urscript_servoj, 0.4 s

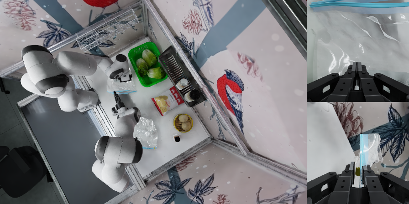R joints 23 34 26 -144 142 109 59, 228 213 79, 9 99 -11, 38 7 92, 11. L joints -17 7 14 -152 -16 145 74, 363 275 45, -22 -12 -97, -94 31 17, 1. Camera 430 -113 1177, 4 8 -100, 86 -51 0
servoj([0.4000, 0.5943, 0.4616, -2.5105, 2.4753, 1.9105, 1.0278]) # right
rq_move(222) # right
servoj([-0.2884, 0.1171, 0.2366, -2.6558, -0.2806, 2.5387, 1.2913]) # left
rq_move(251) # left

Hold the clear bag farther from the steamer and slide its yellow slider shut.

servoj([0.4064, 0.5573, 0.4788, -2.5201, 2.5198, 1.9725, 1.0525]) # right
rq_move(255) # right
servoj([-0.2865, 0.1438, 0.2305, -2.6481, -0.2983, 2.5568, 1.3068]) # left
rq_move(254) # left
